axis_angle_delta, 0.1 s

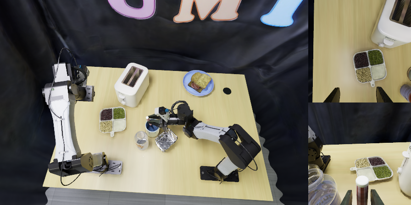R 223 74 185, 0 99 -14, 100 0 -3, 26. L 279 359 320, 48 0 -88, -1 -100 -1, 49. Camera -100 44 1002, 46 1 -89, 6 -100 1

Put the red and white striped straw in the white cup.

right position: 0.0 -1.0 0.1; rotation: 0.04 -0.09 -1.00 0.4; gripper: 4.5
left position: 0.0 0.0 0.0; rotation: 0.74 -0.34 -0.58 0.1; gripper: 5.0
